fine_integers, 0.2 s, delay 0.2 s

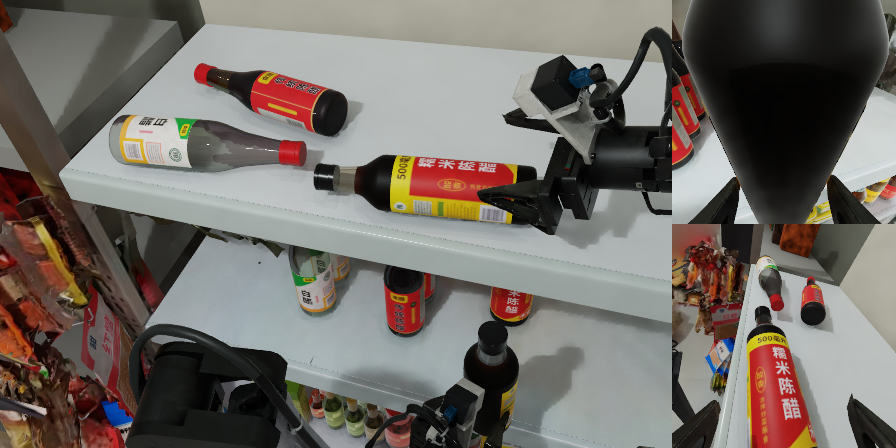R 239 -97 460, 41 86 -29, 90 -34 27, 92. L 143 -87 123, 84 -53 -12, -54 -84 1, 59. Camera -251 -21 867, 69 15 -71, 11 -99 -11
23928,-9661,46041,-16692,-14211,-14868,9180,14265,-8692,12347,20248,-5807,17902,5926

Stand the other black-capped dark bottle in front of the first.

24366,-9663,45156,-16841,-13655,-14245,9134,14234,-9444,13913,19918,-5295,17862,1921
